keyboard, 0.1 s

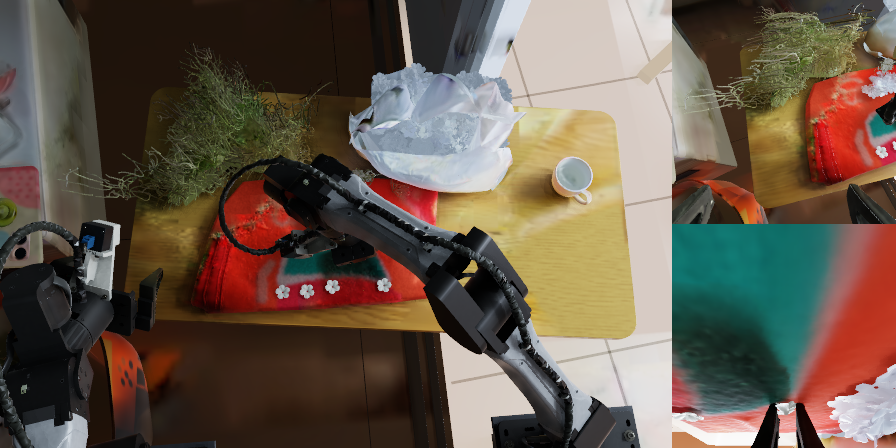R 47 1095 326, 33 94 6, -18 0 98, 14. L -283 938 239, 19 66 73, 97 -1 -24, 93. Camera 1124, 0 95 31, 100 0 0

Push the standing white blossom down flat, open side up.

R> r7 x4 L> x1
